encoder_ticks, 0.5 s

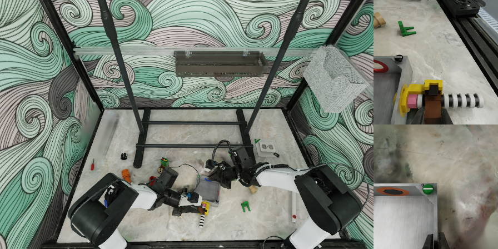R joints 30 101 44 -2 -32 -40, 287 -46 44, 16 69 -71, 97 -23 0, 4. L joints -35 98 27 14 55 50, 155 22 45, -22 -86 -46, -97 24 2, 15. Camera -52 74 844, 63 -1 -78, -1 -100 1
2384,3198,2552,2030,1685,1598,4,1654,3159,2353,2207,2679,2615,15

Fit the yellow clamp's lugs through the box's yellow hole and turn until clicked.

2392,3198,2550,2025,1681,1603,0,1614,3109,2400,2096,2574,2612,0
